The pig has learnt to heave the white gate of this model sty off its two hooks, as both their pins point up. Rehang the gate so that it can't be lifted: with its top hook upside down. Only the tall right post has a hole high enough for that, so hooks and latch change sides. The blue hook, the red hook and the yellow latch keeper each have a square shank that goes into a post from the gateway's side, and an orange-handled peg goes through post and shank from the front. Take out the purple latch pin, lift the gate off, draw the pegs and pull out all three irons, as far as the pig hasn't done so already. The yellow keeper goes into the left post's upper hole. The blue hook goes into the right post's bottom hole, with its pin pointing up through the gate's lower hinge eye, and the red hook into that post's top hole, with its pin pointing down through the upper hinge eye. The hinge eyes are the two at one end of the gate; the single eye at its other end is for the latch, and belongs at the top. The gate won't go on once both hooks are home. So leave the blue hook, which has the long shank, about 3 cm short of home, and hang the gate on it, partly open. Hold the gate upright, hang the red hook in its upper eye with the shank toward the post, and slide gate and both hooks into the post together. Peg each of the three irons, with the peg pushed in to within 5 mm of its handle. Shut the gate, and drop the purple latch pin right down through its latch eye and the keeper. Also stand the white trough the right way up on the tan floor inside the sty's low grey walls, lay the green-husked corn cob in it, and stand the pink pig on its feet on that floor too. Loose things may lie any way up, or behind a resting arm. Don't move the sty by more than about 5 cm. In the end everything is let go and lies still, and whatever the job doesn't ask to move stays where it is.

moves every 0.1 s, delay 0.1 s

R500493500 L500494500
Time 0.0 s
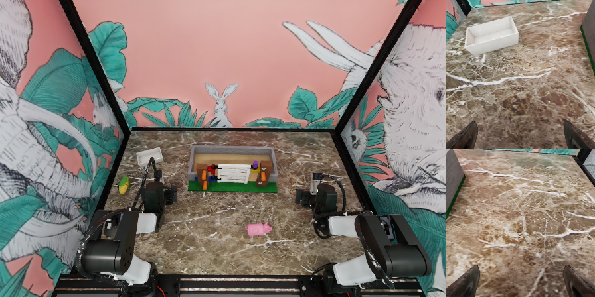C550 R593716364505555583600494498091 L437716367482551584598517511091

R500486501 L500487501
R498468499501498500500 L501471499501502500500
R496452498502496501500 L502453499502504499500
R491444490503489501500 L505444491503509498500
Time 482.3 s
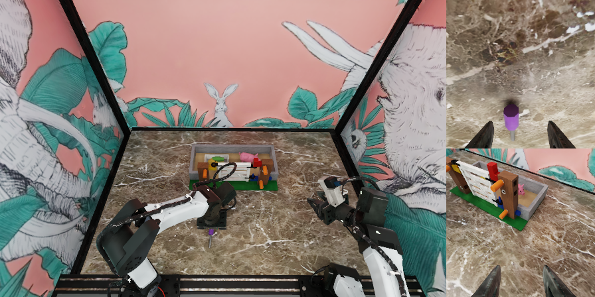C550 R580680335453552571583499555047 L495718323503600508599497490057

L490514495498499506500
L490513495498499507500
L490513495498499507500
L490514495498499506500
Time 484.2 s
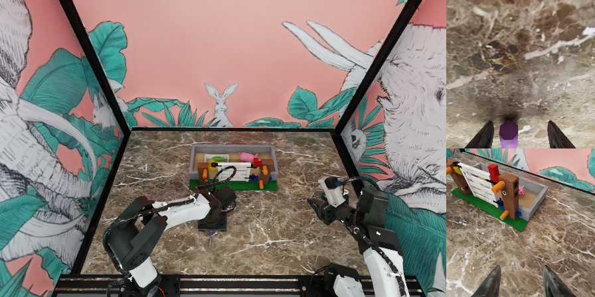C550 R580679335453552571583500555047 L496723323503600508600497491057

L488505493498500507500
L488505494498500507500
L488505493498500507500
L489504494498500507500
L488504494498500507500
L488504494498500507500
L489504495498500506500
L489504495498500506500
L489504495498500506500
L489504495498500506500
L489504495498500506500
L490504495498500506500
L492503497499500505500
L495502498499500503500
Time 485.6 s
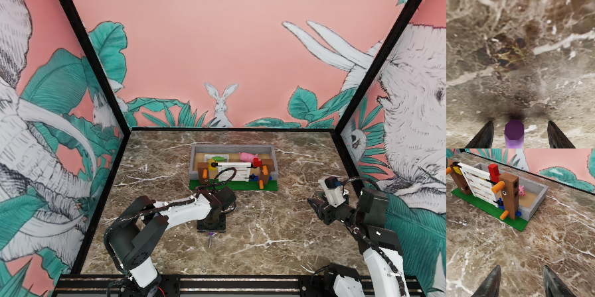C550 R580679335453552571583500555047 L494724322499600506600501491057

L497500499
L498500499
L498500499
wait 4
L499500500500500501460
L499500500500500501460
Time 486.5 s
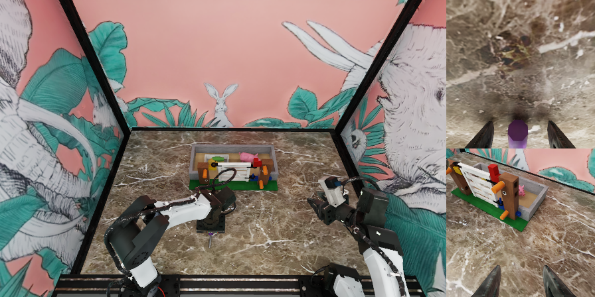C550 R580679335453552571583500555047 L493724322499600506600502491039

L500500500500500500461
L500500500500500500481
L500500500500500500483
L500500500500500500483
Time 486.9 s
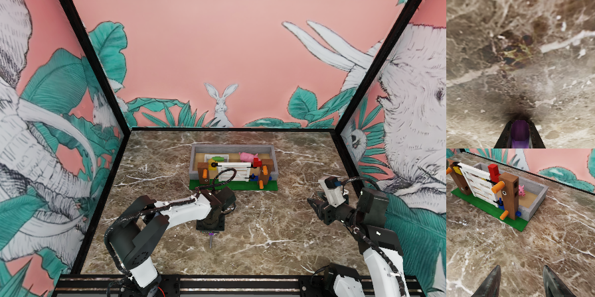C550 R580679335453552571583500555047 L493724321498600506600502491017

L500500500500500500483
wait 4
L500495500
L501489501
L501477503502500499490
L503464507505500498490
L505454515512502495490
L505450521518503494490
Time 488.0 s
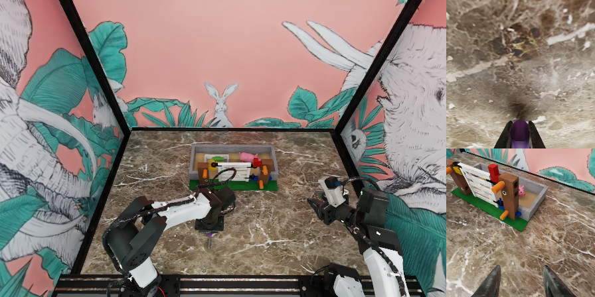C550 R580679335453552571583500555047 L492719322497600507600503491017

L503453524522504493490
L503456528525505494490
L503458531528506493490
L504459533529506493490
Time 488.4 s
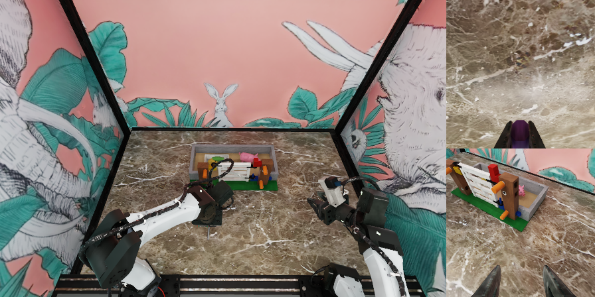C550 R580679335453552571583500555047 L491707327503596527599501488017

L503460534530506493490
L505459536531506492490
L505457537532506492490
L506454538533506491490
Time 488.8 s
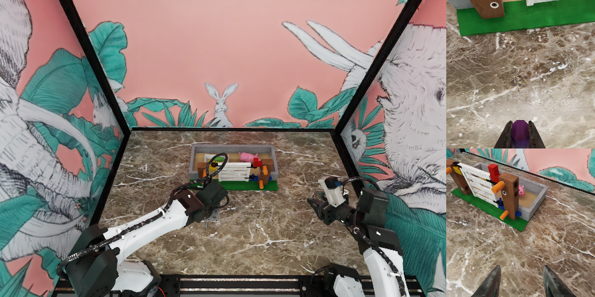C550 R580679335453552571583500555047 L490699334509587549598500482017

L507451539534506490490
L506449541534505490490
L506446541535505489490
L506443541536505489490
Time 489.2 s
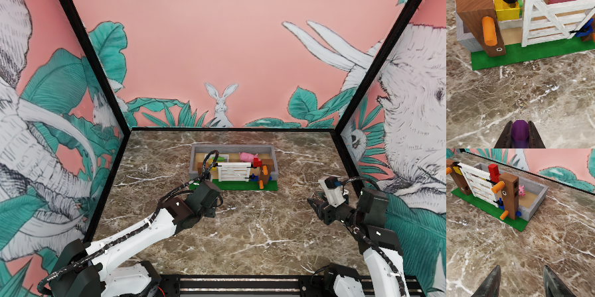C550 R580679335453552571583500555047 L490691342517572568597500476017

L507441540536506488490
L507437540537506488490
L507433539538506488490
L508430537539507487490
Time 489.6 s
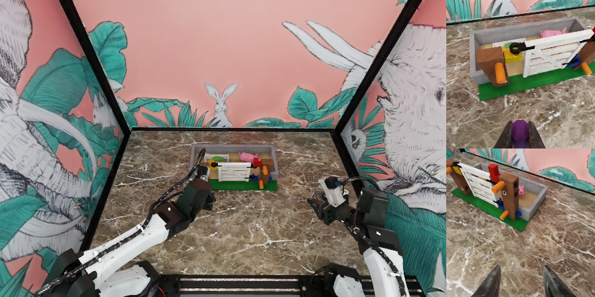C550 R580679335453552571583500555047 L489684351523552582596503472017

L509427534539508486490
L509424532540508486490
L509423531540509486490
L509425530539509487490
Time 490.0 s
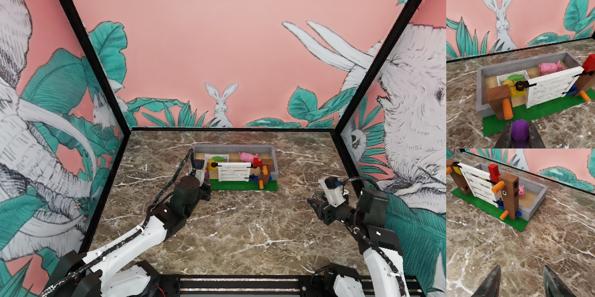C550 R580679335453552571583500555047 L489674360529528592595504469017

L511433531534508489490
L514438530531507490490
L513444521526506491490
L512444520523505492490
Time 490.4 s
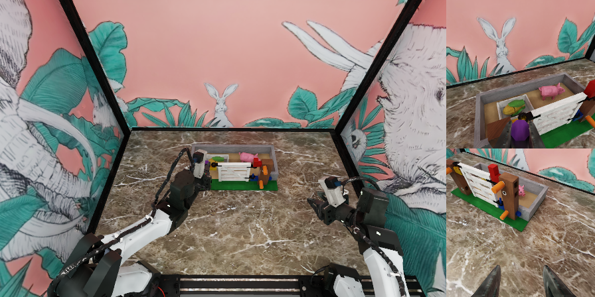C550 R580679335453552571583500555047 L491672370533514593594506465017

L512441520522504491490
L511443522520503491490
L509450517518503492490
L507455513516503493490
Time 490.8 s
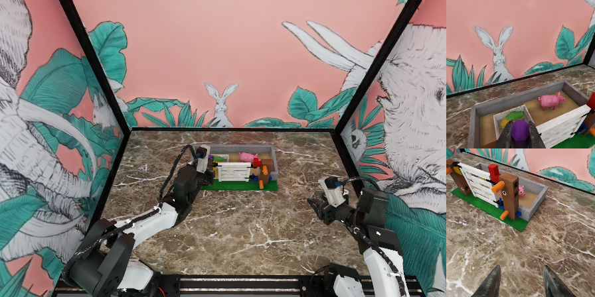C550 R580679335453552571583500555047 L494670375535509593593506464017

L506456511516502493490
L506457511516502493490
L505458511516502493490
L505457510516502493490
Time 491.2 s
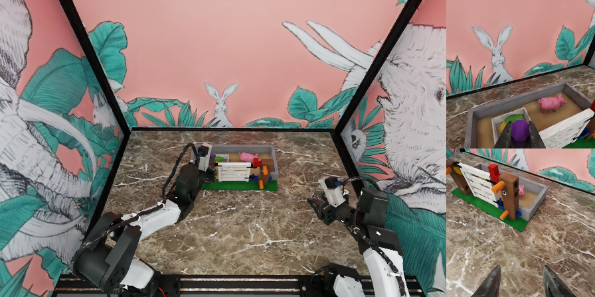C550 R580679335453552571583500555047 L495671377535509593593506464017

L504458508516502493490
L503458506516502493490
L503457505515502493490
L502458504515502494490
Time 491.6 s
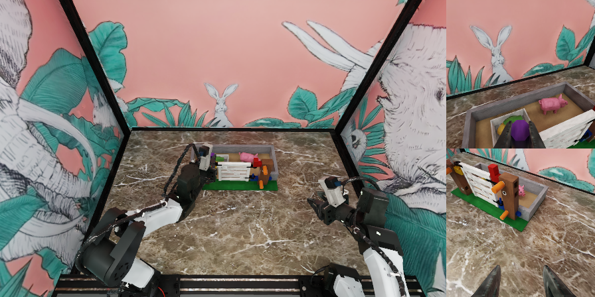C550 R580679335453552571583500555047 L495672378535508593593506464017

L502458504514502494490
L502459504514502494490
L502459504514502494490
L502459504514502494490
L502459504514502494490
L502459504514502494490
L502459504514502494490
L502461503513502494490
